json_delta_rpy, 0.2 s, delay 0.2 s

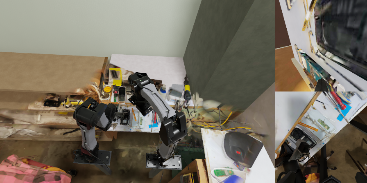R 248 -52 219, -1 0 -100, -73 -69 1, 92. L 339 129 17, 77 -9 -63, -62 8 -78, 0. Camera -174 -40 1029, 56 1 -83, 6 -100 3

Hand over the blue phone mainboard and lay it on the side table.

{"left": {"position": {"x": -9.4, "y": -4.4, "z": -0.9}, "rotation": {"roll": 0.0, "pitch": 1.0, "yaw": 0.4}}}
